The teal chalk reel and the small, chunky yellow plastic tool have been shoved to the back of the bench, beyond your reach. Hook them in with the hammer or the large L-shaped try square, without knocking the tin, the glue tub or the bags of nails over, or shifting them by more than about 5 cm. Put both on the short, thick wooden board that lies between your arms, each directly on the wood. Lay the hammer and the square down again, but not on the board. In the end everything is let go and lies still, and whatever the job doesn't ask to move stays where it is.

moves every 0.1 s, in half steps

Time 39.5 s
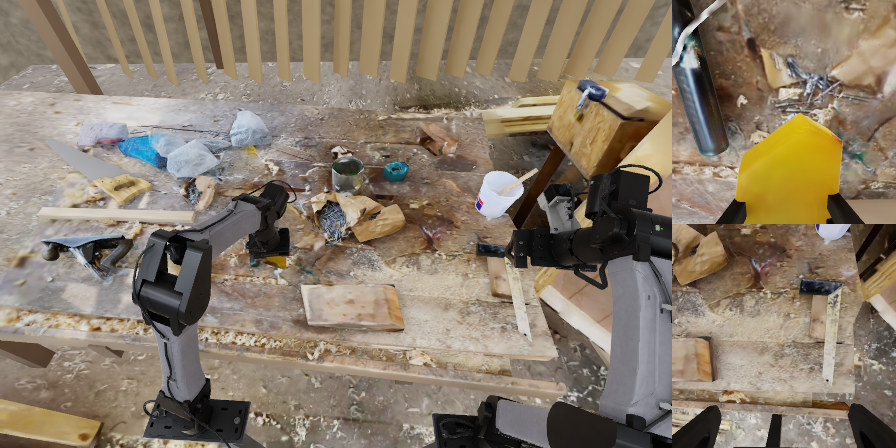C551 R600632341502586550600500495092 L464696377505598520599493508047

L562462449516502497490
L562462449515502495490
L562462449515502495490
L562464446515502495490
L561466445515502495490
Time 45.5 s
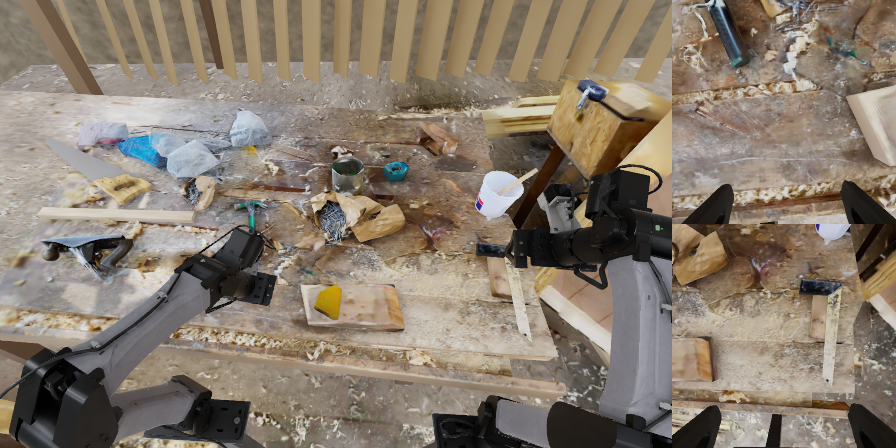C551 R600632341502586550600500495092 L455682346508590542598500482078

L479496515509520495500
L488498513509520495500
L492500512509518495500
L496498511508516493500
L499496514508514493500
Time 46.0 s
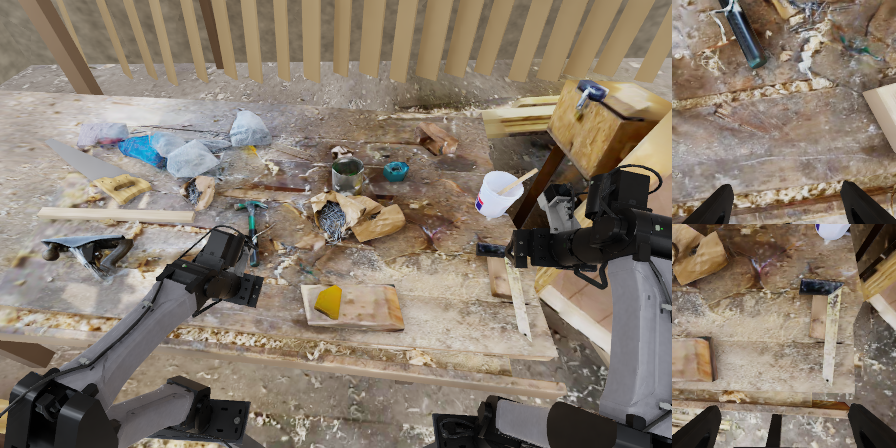C551 R600632341502586550600500495092 L448682346509589544597501478078

L499496514508512493500
L499498514506512495500
L499498514506512495500
L503498513506512495500
L509498513505512493500
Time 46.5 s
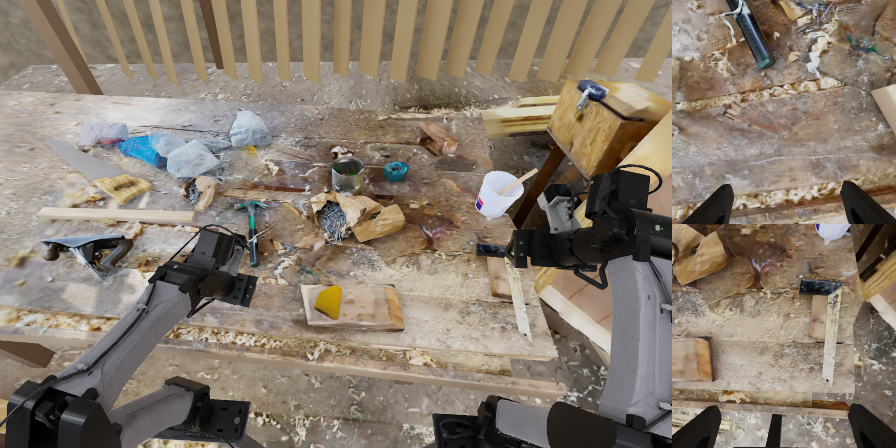C551 R600632341502586550600500495092 L445682347509589545597502476078

L513498512505510493500
L515498514505510493500
L515498514505508493500
L515498514505508493500
L512500511505506493500
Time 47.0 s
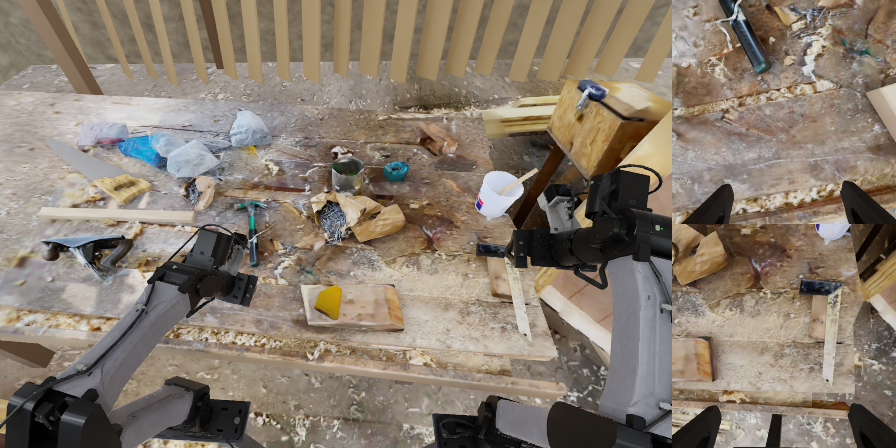C551 R600632341502586550600500495092 L446681347512588546596501474078

L509502508502504496500
L504504505
L503502503
hold
hold
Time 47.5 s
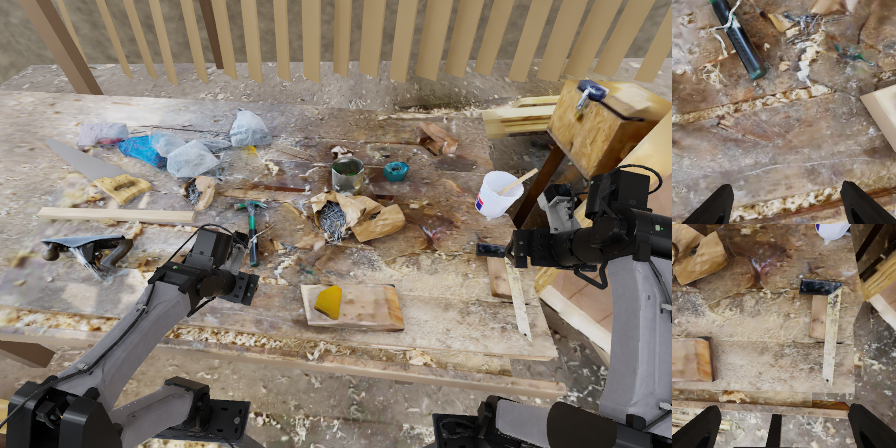C551 R600632341502586550600500495092 L447681348514587547596499472078

hold
hold
hold
hold
R513526500507502499495
R527554501514502498495
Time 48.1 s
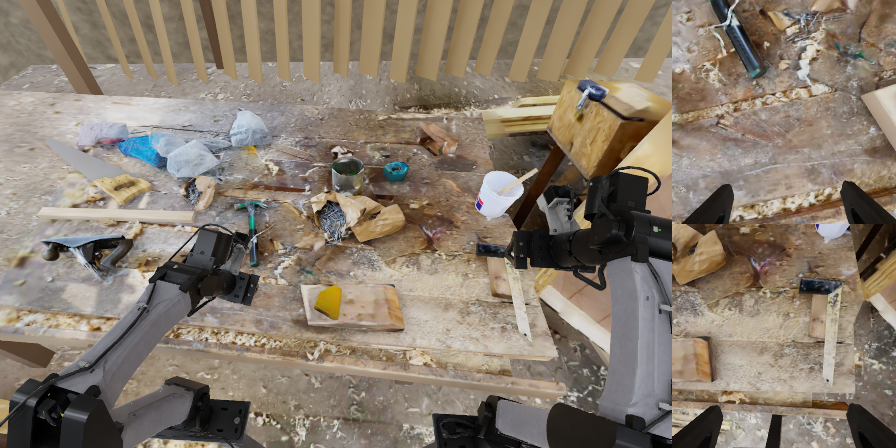C551 R601635340502587549600501494089 L447682348514587546596499472078

R530558501519502497500
R535548512529500496494
R535540525537498494494
R539552527539498493500
R529532528533494493500
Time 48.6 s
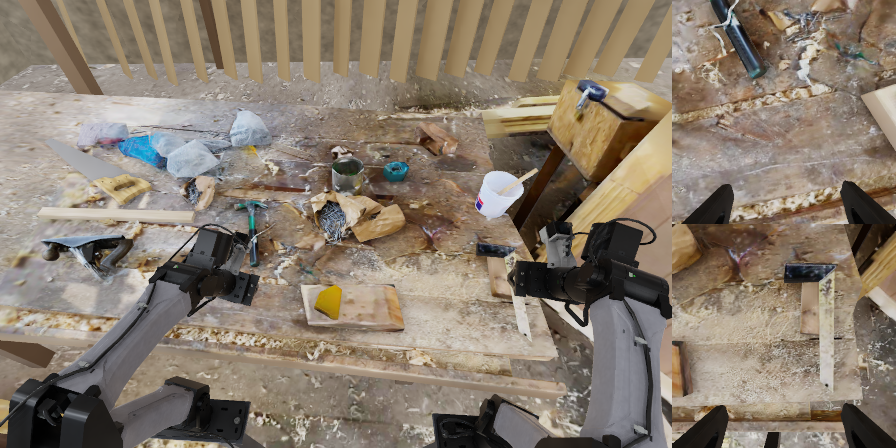C551 R607652337505583555599502488082 L447682348514587546596499472078

R530526532535494491495
R536528532539494490495
R539548524539496490500
R531532524533496493500
R530524529536494490494
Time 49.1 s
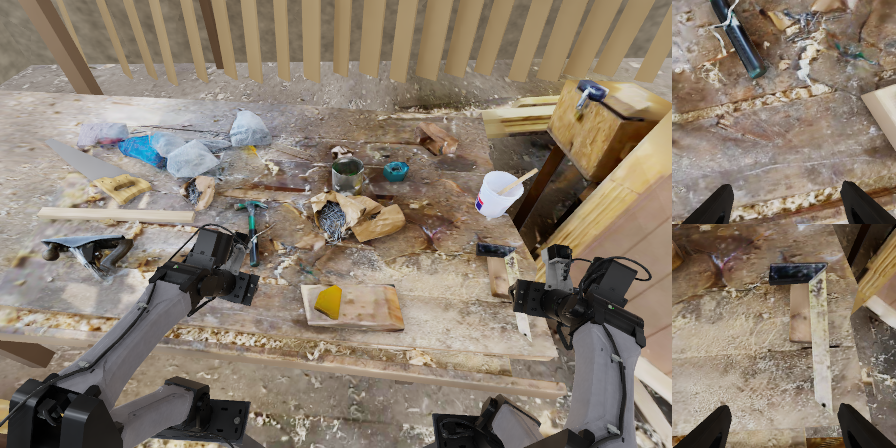C551 R613665337507577564599503486077 L447682348514587546596499472078

R535524531539494487494
R541544523539496487500
R531526524532494488500
R533520527536494487494
R539520530538494486494
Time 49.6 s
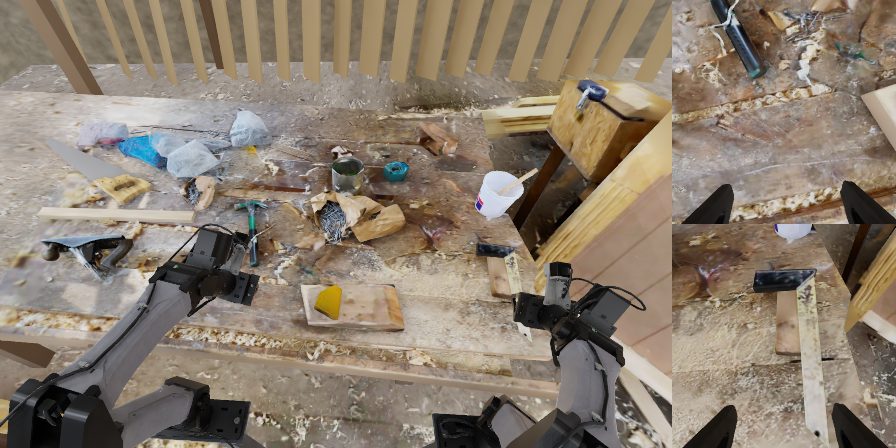C551 R619677338510566575599503484068 L447682348514588546596499472078

R540540521535496488500
R534534521532494488500
R529512525532494485495
R528498526531494484495
R524496522527494485500
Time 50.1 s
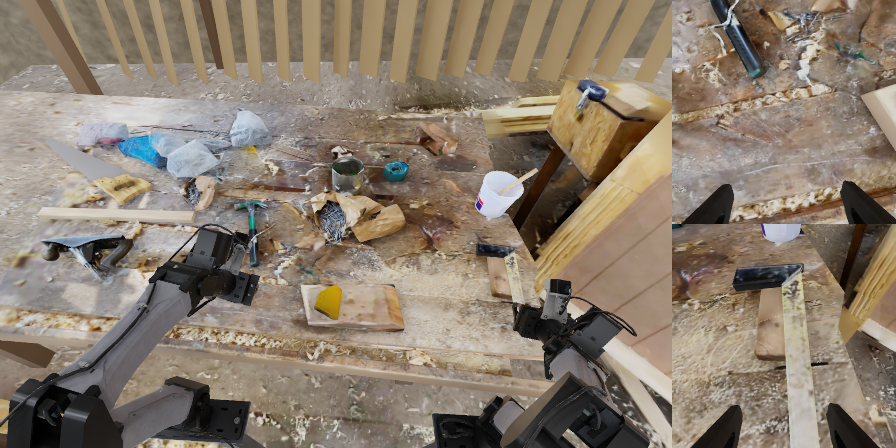C551 R625688339512557581598504482062 L447682348514588546596499472078

R520496517522494486500
R515496514519494489500
R510496512518494490500
R509498511516494491500
R509500508515496493500
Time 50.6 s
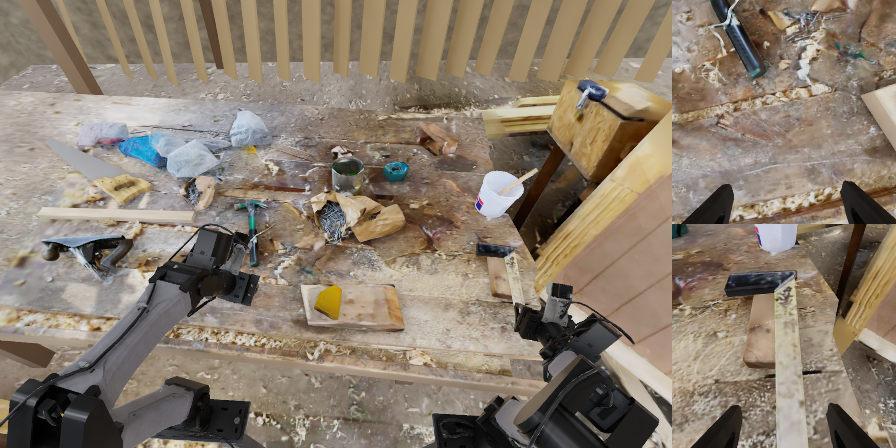C551 R627691340514552585598503482062 L447682348514588546596499472078

R508502506515496493500
R505496506512496492500
R502492506510496494500
R501488507510494494500
R498490504509494495500
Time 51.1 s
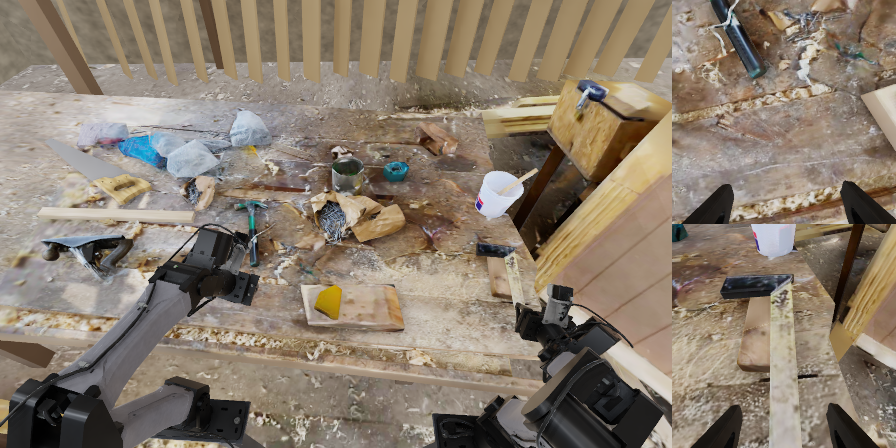C551 R629692340515549586598502482062 L447682348514588546596499472078

R497494503507496496500
R497494503506496498500
R497496503505496496500
R498496501
hold
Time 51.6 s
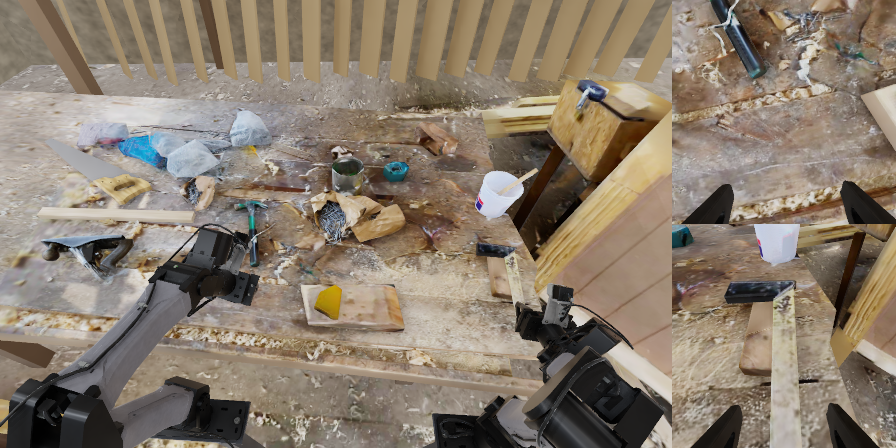C551 R628691341514546588599500484062 L447682348514588546596499472078

hold
hold
hold
R500526500
R499546498
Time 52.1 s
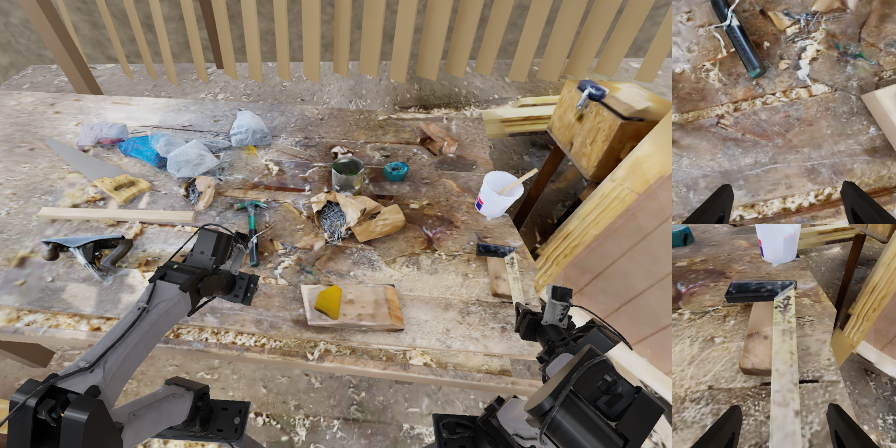C551 R628693340513546588599501485062 L447682348514588546596499472078

R499556498
R503532503
R511510509506500492500
R512504511508500491500
R509510508505500493500
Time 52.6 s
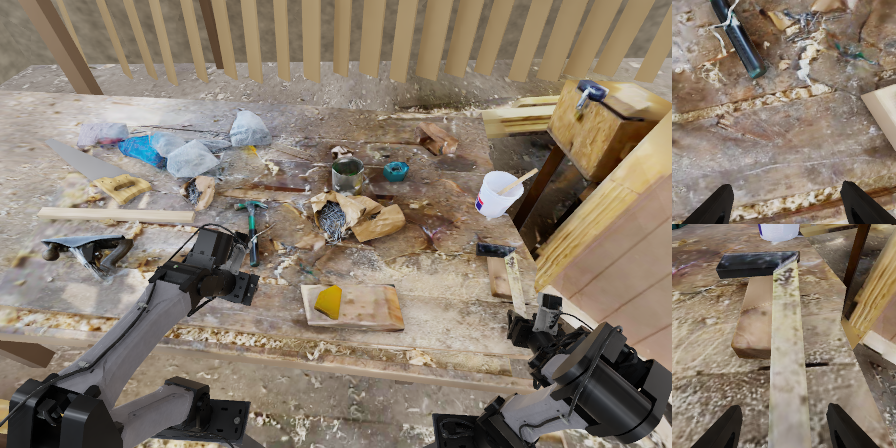C551 R627702340513548587599502484062 L447682348514588546596499472078

R504512505503500495500
R504508505503500495500
R504510505505500496500
R504512505
R503512503
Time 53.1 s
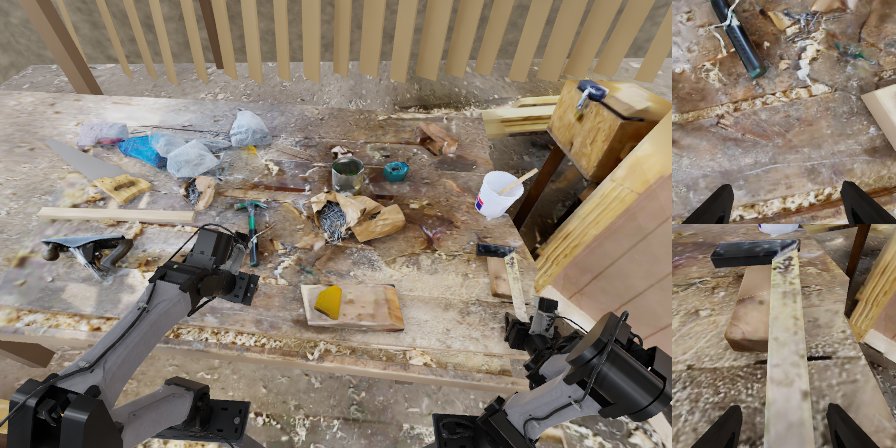C551 R628706340513547587599502484062 L447682348514588546596499472078

R504502505
R504496505
R503494503
hold
hold
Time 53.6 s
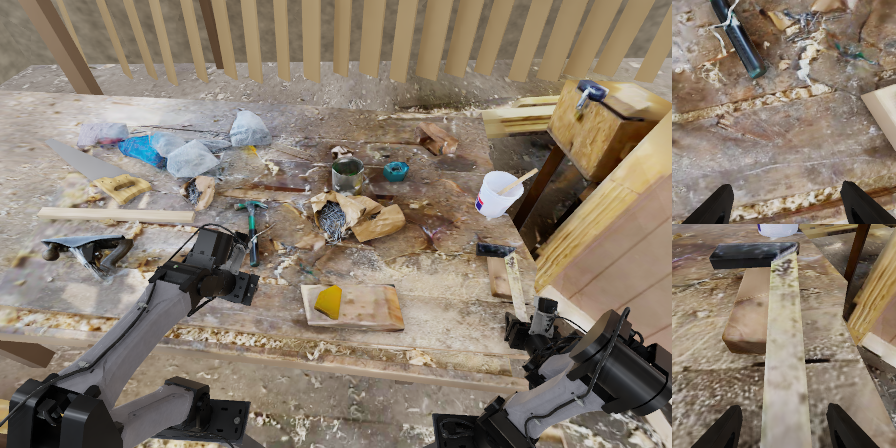C551 R628706340514546588599500485062 L447682348514588546596499472078

hold
hold
R500502500498500501464
R500502500498500501464
R500502500498500501481
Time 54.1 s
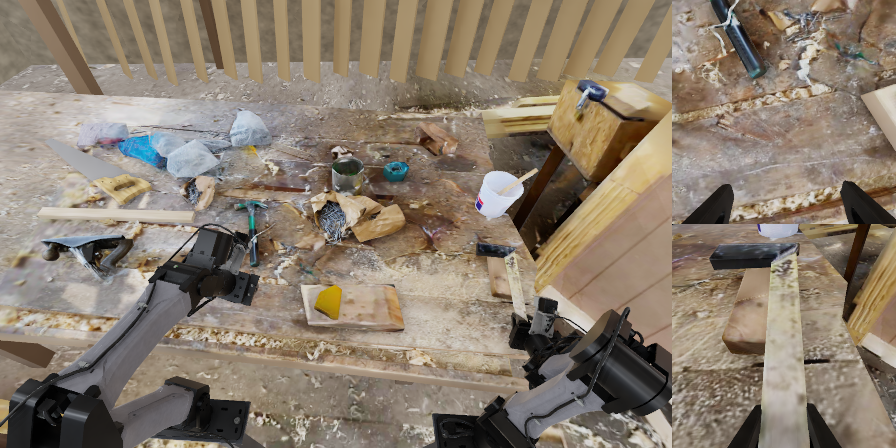C551 R628706340514545588599500485029 L447682348514588546596499472078

hold
hold
hold
R500502500498500501471
hold
hold
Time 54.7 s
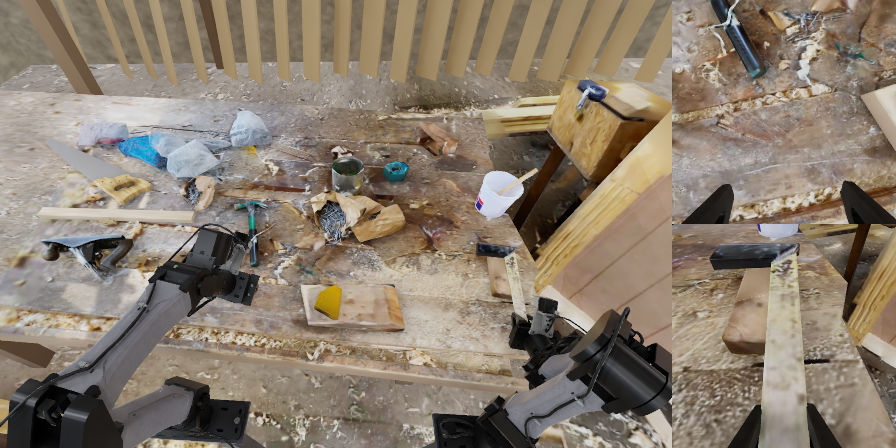C551 R628706340514545588599500485029 L447682348514588546596499472078

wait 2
R500494500
R500486500500500500490
R500470500503500500490
R501456502506500498490
R504438505510500496490
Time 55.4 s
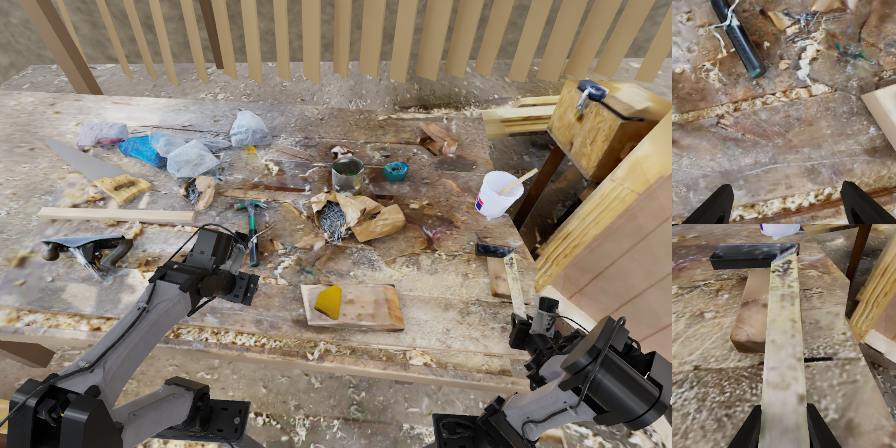C551 R627703339513547587599502485029 L447682348514588546596499472078

R508422506513500494490
R509414508515500495490
R511410509516500497490
R510432512514498498490
R508454512513498500490
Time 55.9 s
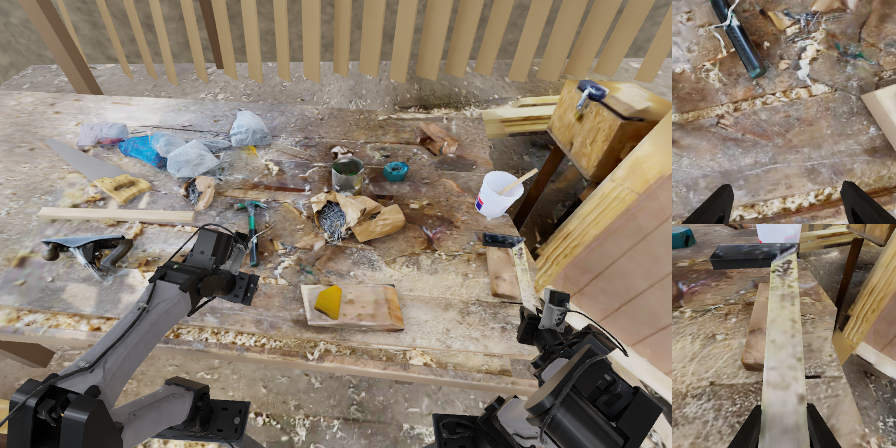C551 R627693339514543589599500484029 L447682348514588546596499472078

R506470510508498501490
R509470511510498499490
R512466514512498495490
R514460517515498493490
R514460517513498491490
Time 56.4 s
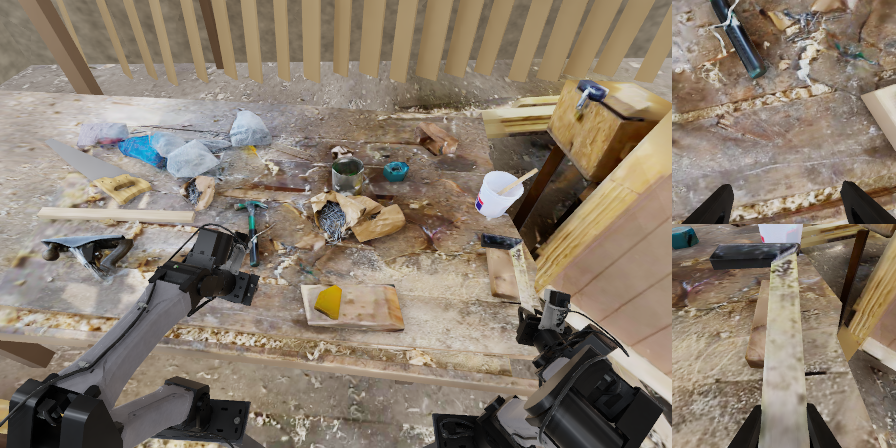C551 R627693339512544589599504485029 L447682348514588546596499472078

R513466512512500492490
R511472509511500491490
R508480506506500492490
R505488503503500495490
R503496500
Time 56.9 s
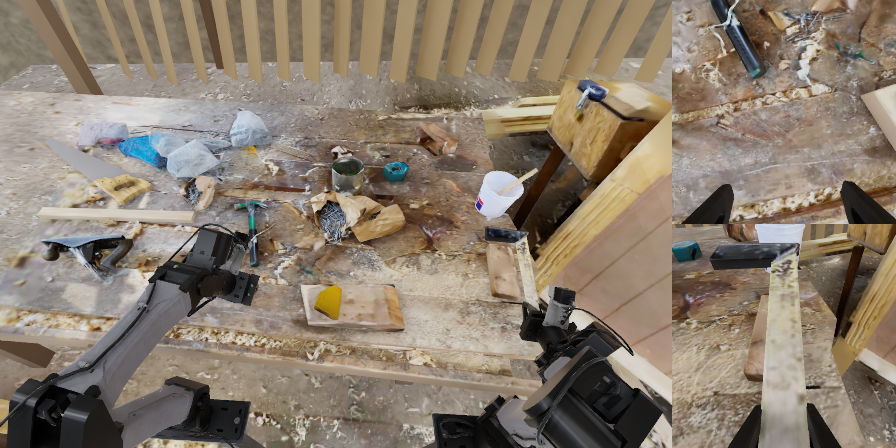C551 R628689340513540591599501485029 L447682348514588546596499472078

hold
hold
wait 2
R480500523500496500490
R458500544500494500490
R455498549499494498490
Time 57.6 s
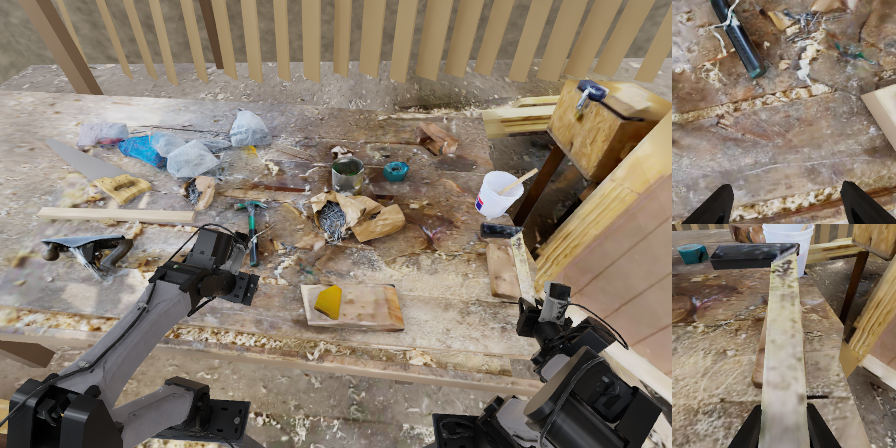C551 R624688344509538592599500490029 L447682348514588546596499472078

R453502556497496500490
R463506555496500501490
R461504565496502501490
R477504549
R479502552497506500490
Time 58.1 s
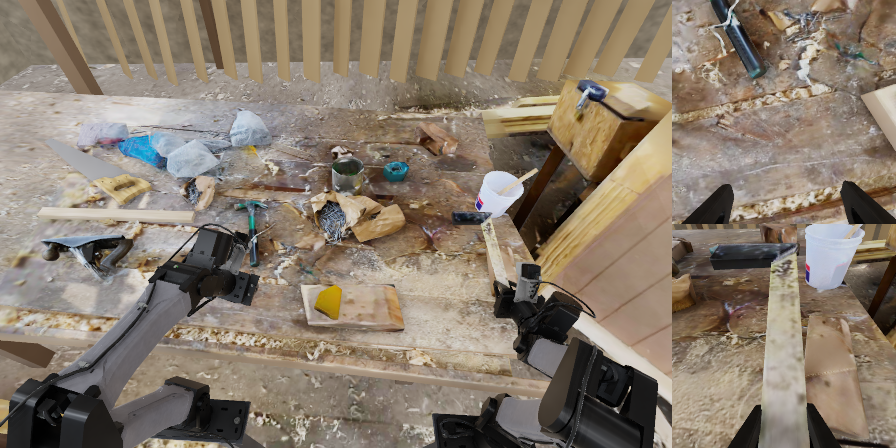C551 R613687355501539592600501499029 L447682348514588546596499472078

R480502560499506498490
R469504574497502497490
R479502558
R484500558500506497490
R485500566500506497490
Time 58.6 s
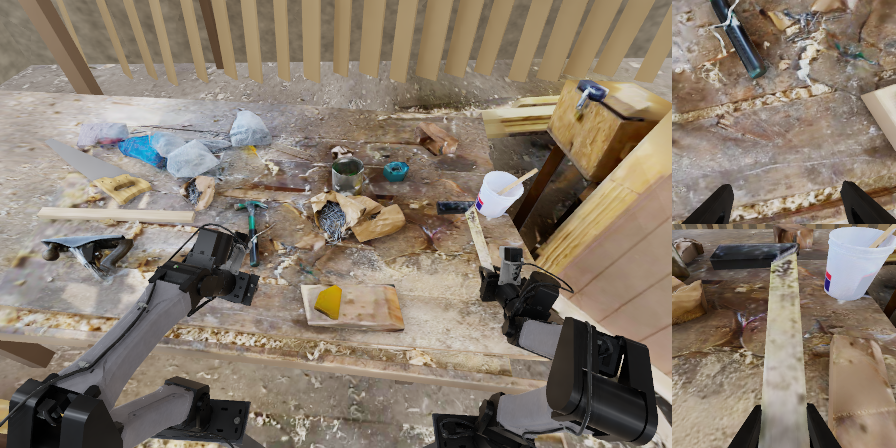C551 R606687367496540592600501504029 L447682348514588546596499472078

R476502582499504498490
R481504564
R485504563500504497490
R489508567499504498490
R482510584497502497490
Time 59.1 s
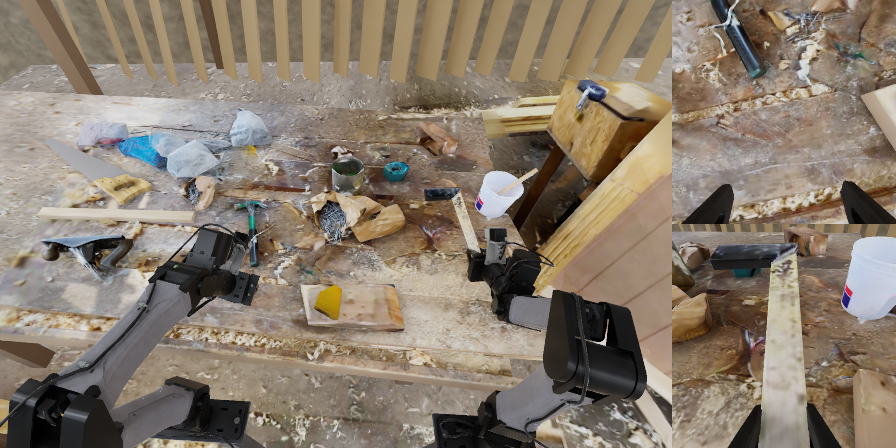C551 R600686381492539592600501508029 L447682348514588546596499472078

R485508566
R485514563497504497490
R487524564493504498490
R486528581492502499490
R487528561492504499490
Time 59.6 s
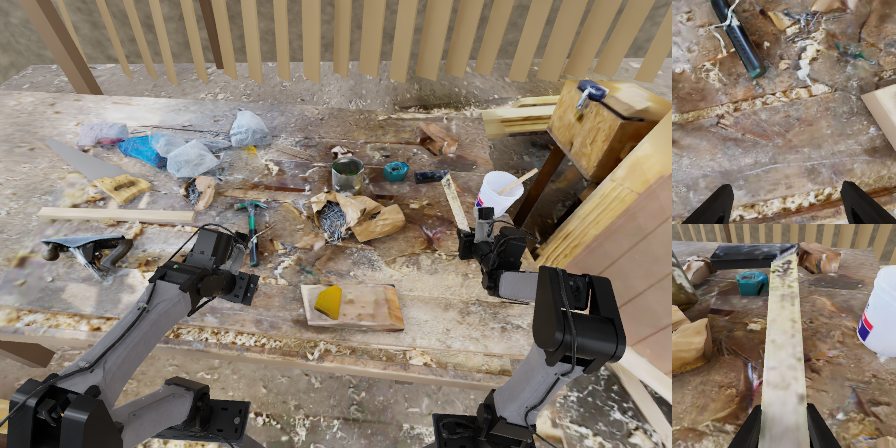C551 R596683396488536593599500513029 L447682348514588546596499472078

R488532560489504499490
R488538563487502500490
R487542580486502499490
R489544557486502499490
R486546557486502499490
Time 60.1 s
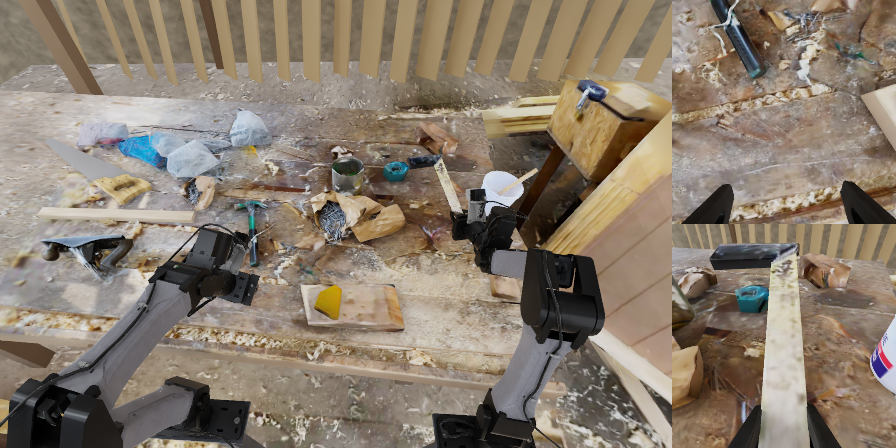C551 R595682410485534593599499516029 L447682348514588546596499472078

R484548561484502500490
R484548580486500499490
R484548558486502499490
R485550556483502499490
R481552561483500499490
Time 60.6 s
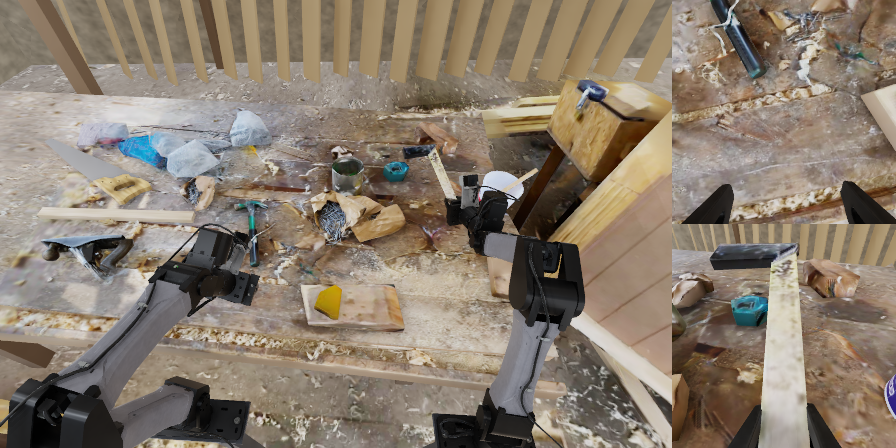C551 R593682425483534592598499518029 L447682348514588546596499472078

R480552578483498499490
R480554557485500497490
R476558552483498499490
R475560556483496499490
R474558568483496499490
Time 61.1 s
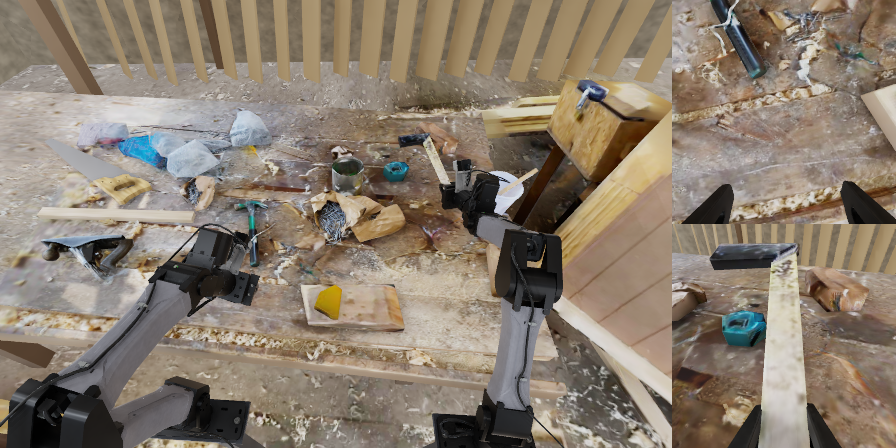C551 R592682440481534592598499520029 L447682348514588546596499472078

R473558555483496499490
R471562540482496497490
R471564530482496497490
R473564526483496499490
R474564522483496499490
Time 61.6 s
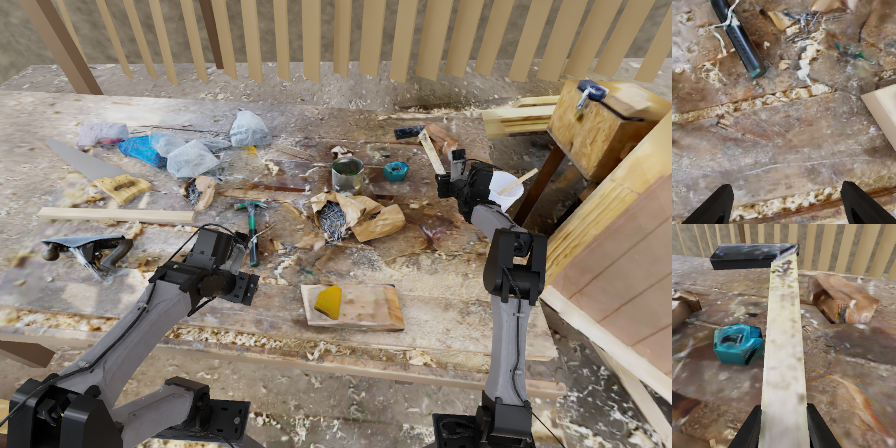C551 R591682450479534592597499522029 L447682348514588546596499472078

R476562515483496499490
R478560514485496497490
R476558512485498497490
R475558514487498498490
R475558514487498498490
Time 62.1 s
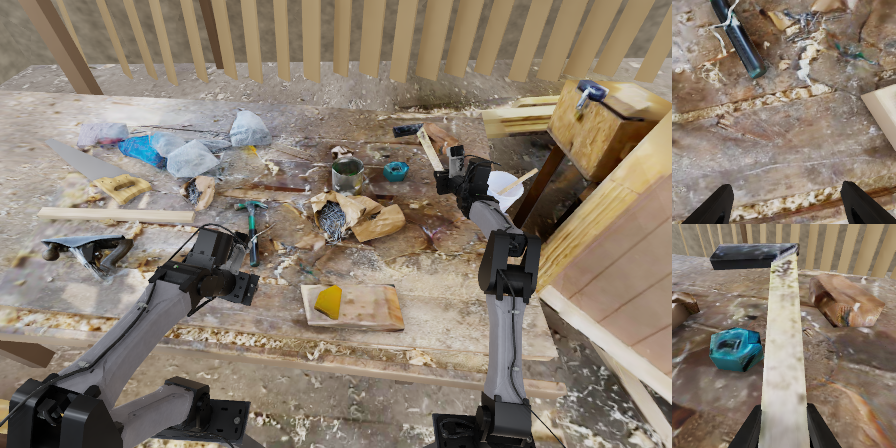C551 R590682454478535591597500523029 L447682348514588546596499472078

R475560508486498496490
R477558501485498497490
R479558497485498497490
R480556496487498498490
R480554499489498496490
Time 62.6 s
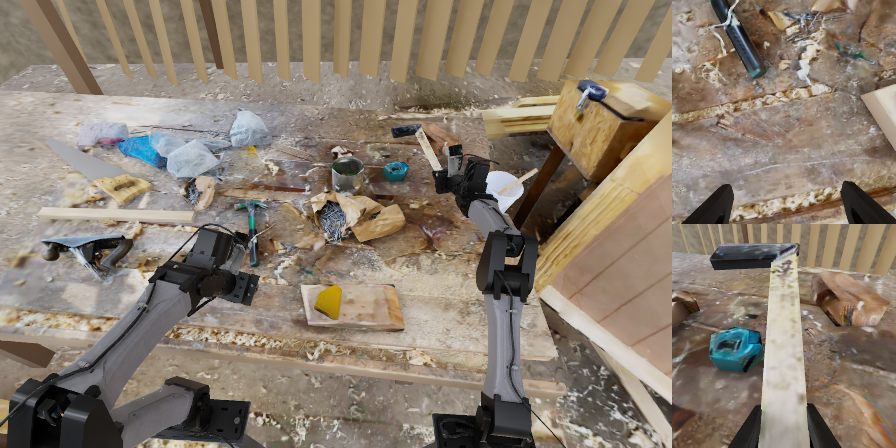C551 R590683454478536590597500524029 L447682348514588546596499472078

R480554499489498496490
R482548497490500498490
R489534496492500497490
R499514498
R508502501
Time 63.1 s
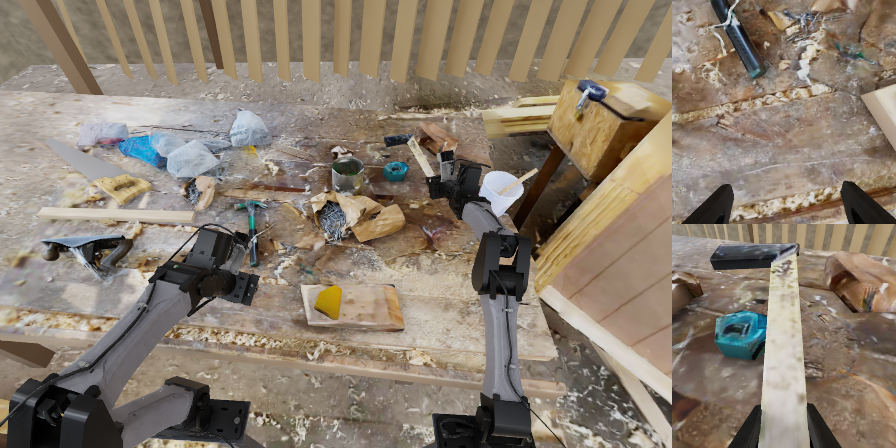C551 R586690454475541588596501527029 L447682348514588546596499472078

R513498502
R513498502
R510498502
R508498501
R506498500
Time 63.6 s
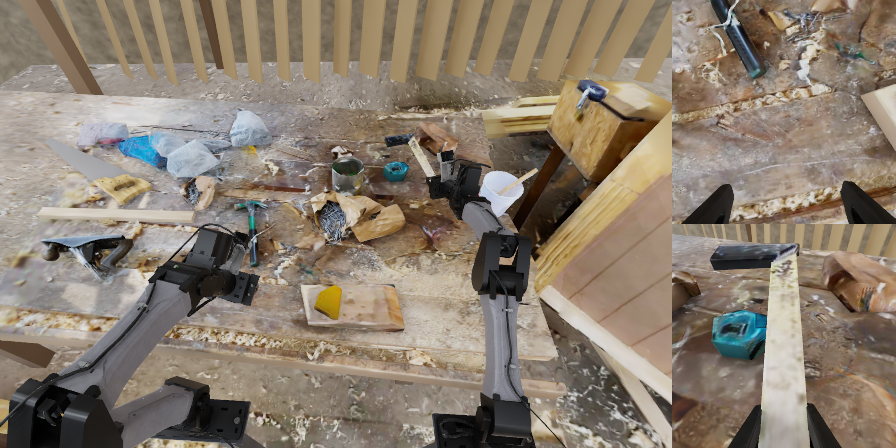C551 R586690454477541588597500526029 L447682348514588546596499472078

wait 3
R498522501494500500490
R497548500490500498490
R497572500483500496490
R499590496478500496490
R503586485476496494490
